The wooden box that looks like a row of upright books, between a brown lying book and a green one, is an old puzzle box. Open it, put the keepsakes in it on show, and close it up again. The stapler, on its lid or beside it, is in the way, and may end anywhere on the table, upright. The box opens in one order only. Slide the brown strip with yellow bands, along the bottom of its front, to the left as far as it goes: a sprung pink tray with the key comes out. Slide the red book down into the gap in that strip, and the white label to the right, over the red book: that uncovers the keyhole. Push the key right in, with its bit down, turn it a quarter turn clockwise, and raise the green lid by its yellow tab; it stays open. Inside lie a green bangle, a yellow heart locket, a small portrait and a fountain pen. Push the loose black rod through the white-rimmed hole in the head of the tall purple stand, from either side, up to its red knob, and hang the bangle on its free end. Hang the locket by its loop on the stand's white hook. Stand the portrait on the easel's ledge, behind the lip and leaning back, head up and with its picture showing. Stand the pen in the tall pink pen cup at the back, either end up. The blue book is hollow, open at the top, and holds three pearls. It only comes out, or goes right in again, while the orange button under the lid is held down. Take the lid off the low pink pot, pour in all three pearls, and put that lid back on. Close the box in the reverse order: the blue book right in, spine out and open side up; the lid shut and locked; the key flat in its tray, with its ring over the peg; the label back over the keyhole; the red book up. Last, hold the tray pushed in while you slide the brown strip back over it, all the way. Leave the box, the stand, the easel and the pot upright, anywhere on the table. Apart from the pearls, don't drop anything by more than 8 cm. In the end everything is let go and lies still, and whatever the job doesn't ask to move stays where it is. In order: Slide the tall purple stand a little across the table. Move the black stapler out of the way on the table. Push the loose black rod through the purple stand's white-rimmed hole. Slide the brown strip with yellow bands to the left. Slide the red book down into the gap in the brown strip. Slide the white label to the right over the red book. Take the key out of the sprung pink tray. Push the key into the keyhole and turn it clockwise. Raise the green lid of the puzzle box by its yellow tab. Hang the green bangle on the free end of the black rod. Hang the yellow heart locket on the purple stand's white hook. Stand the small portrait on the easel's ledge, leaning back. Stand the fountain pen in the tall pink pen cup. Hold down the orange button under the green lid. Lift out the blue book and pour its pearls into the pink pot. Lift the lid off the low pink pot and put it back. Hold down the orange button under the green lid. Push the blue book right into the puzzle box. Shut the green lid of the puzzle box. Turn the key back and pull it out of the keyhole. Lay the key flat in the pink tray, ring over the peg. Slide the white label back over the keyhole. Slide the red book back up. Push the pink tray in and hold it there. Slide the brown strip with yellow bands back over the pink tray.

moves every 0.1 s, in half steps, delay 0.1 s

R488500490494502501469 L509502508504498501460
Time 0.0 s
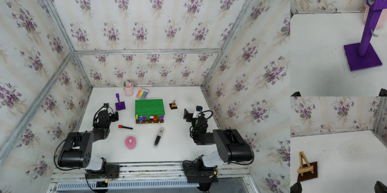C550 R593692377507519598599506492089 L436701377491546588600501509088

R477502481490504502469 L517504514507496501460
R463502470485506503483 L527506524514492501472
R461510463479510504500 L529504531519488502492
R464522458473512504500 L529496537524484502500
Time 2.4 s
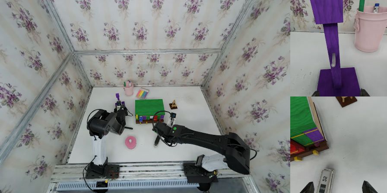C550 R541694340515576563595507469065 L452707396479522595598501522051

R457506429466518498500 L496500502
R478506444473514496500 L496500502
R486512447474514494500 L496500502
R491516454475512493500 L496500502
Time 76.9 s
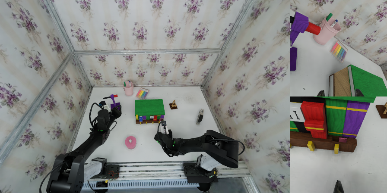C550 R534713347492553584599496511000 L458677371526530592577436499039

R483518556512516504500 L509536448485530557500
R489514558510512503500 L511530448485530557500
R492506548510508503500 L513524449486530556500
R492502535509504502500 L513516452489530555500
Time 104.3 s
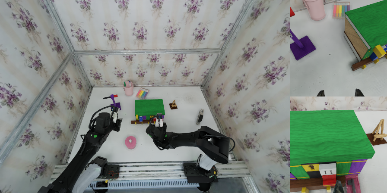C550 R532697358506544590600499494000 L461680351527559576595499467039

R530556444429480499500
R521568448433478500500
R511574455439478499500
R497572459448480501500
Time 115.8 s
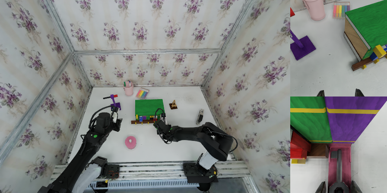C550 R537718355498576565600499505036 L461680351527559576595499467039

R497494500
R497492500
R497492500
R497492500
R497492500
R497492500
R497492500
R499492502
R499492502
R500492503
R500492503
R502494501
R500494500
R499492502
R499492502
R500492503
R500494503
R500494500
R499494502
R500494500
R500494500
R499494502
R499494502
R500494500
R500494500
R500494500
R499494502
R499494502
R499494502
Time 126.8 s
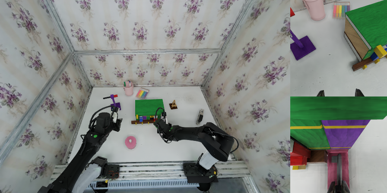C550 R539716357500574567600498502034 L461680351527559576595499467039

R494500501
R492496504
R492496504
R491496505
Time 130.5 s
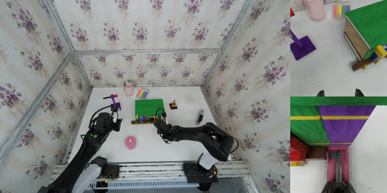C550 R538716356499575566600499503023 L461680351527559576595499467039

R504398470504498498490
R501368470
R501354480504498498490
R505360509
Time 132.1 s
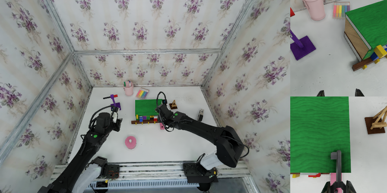C550 R538690364500576565600496505023 L461680351527559576595499467039

R485486521505496507490
R488486518505498507490
R489484514503498505490
R490484510
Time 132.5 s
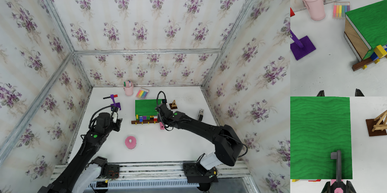C550 R538690366499575566600497505023 L461680351527559576595499467039

R491484508
R491484508
R491484508
R491484508
R492484507
R492484507
R492486507
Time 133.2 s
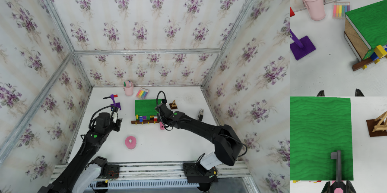C550 R537690366498575566600497506023 L461680351527559576595499467039

R493486505
R493486505
R495486506
R495486506
R495486506
R493486505
R493486505
R495486506
R496488505
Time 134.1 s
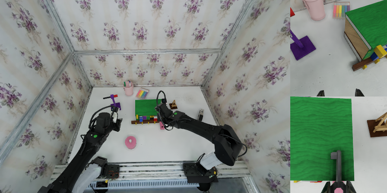C550 R537689367498575566600498506023 L461680351527559576595499467039

R496488505
R495488503
R495488503
R495488503
R495490503
R495490503
R497492503
R496492502
R496494502
R499494502
R499494502
R499494502
R499494502
R499494502
R497496503
R499498504
R499502507
R500506510
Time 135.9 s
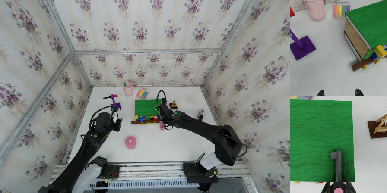C550 R537689367497575566600498506023 L461680351527559576595499467039

R500508510
R501510508
R499508504
R500508503
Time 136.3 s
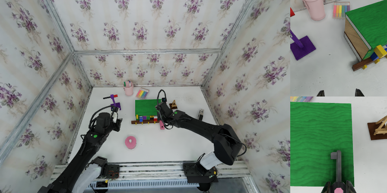C550 R537689369497574567600499506023 L461680351527559576595499467039

R500508500
R501508498
R501508498
R501508498
R501508498
R501510498
R501510498
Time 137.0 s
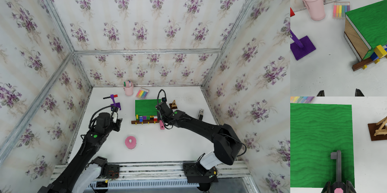C550 R537689369496574567600499506023 L461680351527559576595499467039

R501510498
R503510497
R503510497
R503510497
R503510497
R503508497
R503508497
R504510495
R504508495
R503508497
R503508497
R504508495
R504508495
R504508495
R504508495
R504508495
R503508497
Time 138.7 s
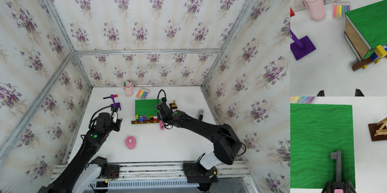C550 R537690369497574567600499506023 L461680351527559576595499467039

R501504498
hold
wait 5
R500502500500498500527
R500502500500498500527
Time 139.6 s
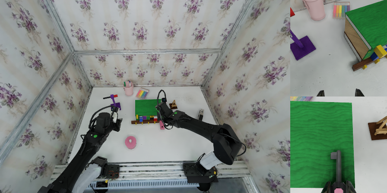C550 R537690369496574567600499507037 L461680351527559576595499467039

R500502500500498500522
hold
hold
hold
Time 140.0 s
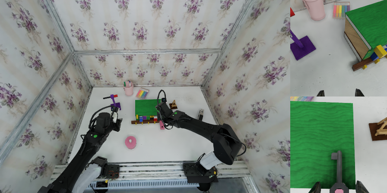C550 R537690369496574567600499507049 L461680351527559576595499467039

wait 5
R501490496 L509502502501500506500
R502482494 L517502501504500511500
R507458485 L540506501510500523500
R511432480 L550504505515500533500
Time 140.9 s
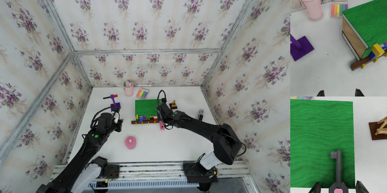C550 R538690367497575566600497507049 L467681349527560576592507462039

R534430476509500502500 L548504511518496535500
R560438477512498504500 L533502516521490535500
R582464471512496502500 L525494520523486532500
R565484480508496499500 L513488518520486524500
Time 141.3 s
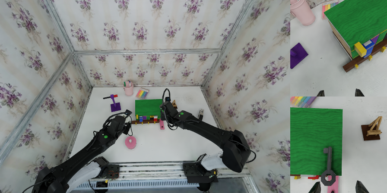C550 R546682364496572569600499507049 L476684349520560578588523459039

R555488483508494499500 L515484517521488522500
R555488486510492500500 L522480518521490522500
R569486481512490502500 L536478516523494526500
R556482488513492503500 L529478515519494521500
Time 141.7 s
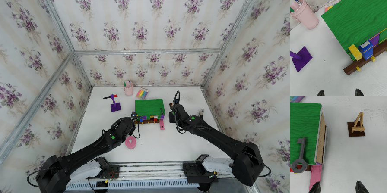C550 R560682360496570571600498507049 L482686349511556582584539461039

R548480488513490503500 L526478516521494522500
R553484486513488503500 L529480515520494524500
R566486482513488503500 L538484513521496528500
R550484486512488502500 L528484513518494522500
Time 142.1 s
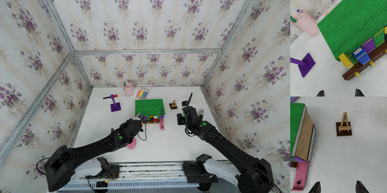C550 R571682358495567574600499507049 L488686350507553585578550463039

R534484489512486502500 L537484512521494528500
R532488490509484502500 L551484513525496536500
R541492487509486502500 L570488513527498543500
R545486485512486502500 L571490511529498547500
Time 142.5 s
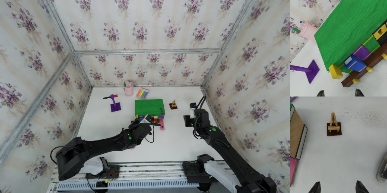C550 R581681356494564577600499508049 L497687350501546589567566465039

R535488485512484502500 L568486511531496548500
R528490487509482502500 L565484512531496548500
R508492491506482502500 L566484510531496548500
R491494495504484501500 L565488509531496551500
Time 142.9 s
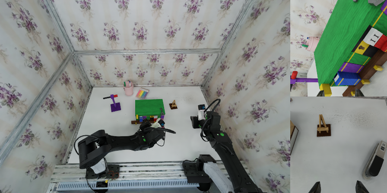C550 R590679354494560580600500508049 L511688351494535594548583472039

R480496496502484501500 L569488507530498552500
R483496496502490501500 L570490505530498552500
R486496499502492501500 L557488505526496544500
R488496498 L545486505522496536500
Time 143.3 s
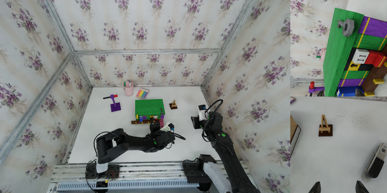C550 R589680354490560580599500512049 L524690352491521597524595482039

R488496498 L536484503519494531500
R490496500 L536486503519496528500
R490496500 L535490508515496525500
R490496500 L531496512514496524500
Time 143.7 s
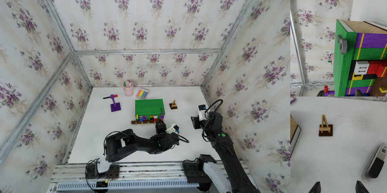C550 R589680354490560580599499513049 L530690353489511599508599490039

R490496500 L529496518514496521500
R491496498 L531494520513496518500
R491496498 L518496525508496512500
R493496499 L507494526506496505500
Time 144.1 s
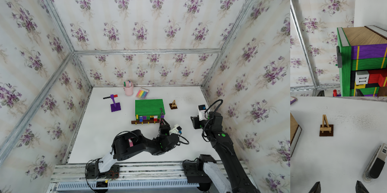C550 R589680354489560580599500514049 L535691355490505599498600495039

R493496499 L496494527
R493496499 L493502531
R493496499 L496510527
R493496499 L501512521
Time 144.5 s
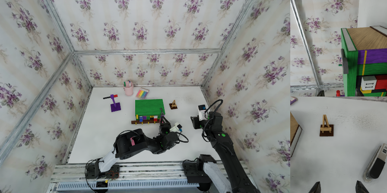C550 R589680354489560580599500514049 L534689358487503599498600496039

R493496499 L502512520
R494496498 L502512523
R496496499 L500512523
L501512518
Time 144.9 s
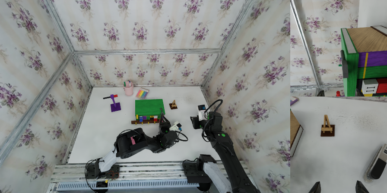C550 R588679353488559580599500515049 L534689360487503599498600497039

L501512514
L504512511
L504512508
L502512510
L502510510
L502512510
L502512510
L502512510
L502510510
L502510510
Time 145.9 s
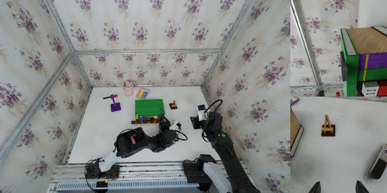C550 R588679353488559579599500515049 L534690361487503599498600497039

L499510507
L501508506
L501506506
L501506506
L501508506
L501508506
L501508506
L501508506
L501506506
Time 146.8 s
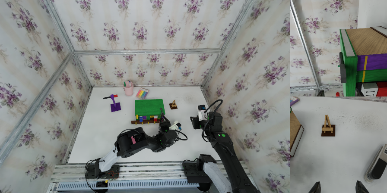C550 R588679353488559580599500515049 L535690361487503599498600496039

L499506504
L499502504
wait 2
L501502506
L502502507
L504502514
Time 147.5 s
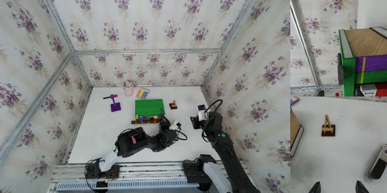C550 R588679353488559580599500515049 L535691362487503599498600496039

L505502517499498502500
L506504515
L506506515
L504508514
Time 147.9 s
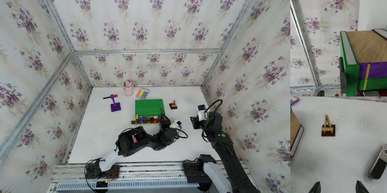C550 R588679353488559580599500515049 L536690364486503599500600497039

L504510514499498504500
L503510513
L504508511
L502506507
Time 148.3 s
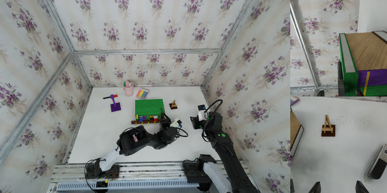C550 R588679353488559580599500515049 L536691366486503599499600497039

L502502504
hold
hold
hold
